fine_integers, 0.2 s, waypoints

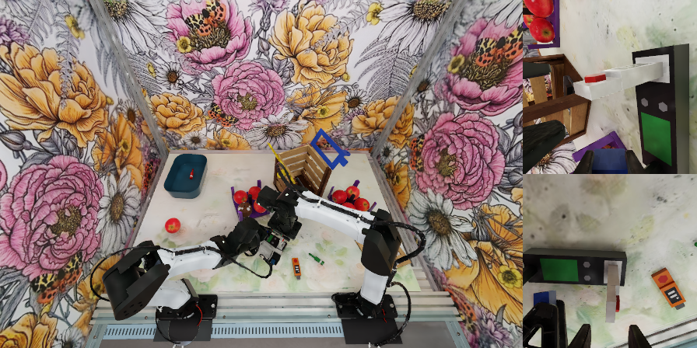R 209 -24 117, 1 0 -100, -53 -85 -1, 29. L 231 27 85, 53 -61 -59, -40 43 -81, 24. Camera -138 63 879, 64 -1 -77, 0 -100 1
20889,-2369,11667,-30167,8653,-153,2902,23134,2708,8550,-9216,23868,-12225,2383

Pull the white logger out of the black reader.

21008,-2192,11653,-30100,8742,13,2780,23139,2707,8548,-9213,23897,-12206,1809
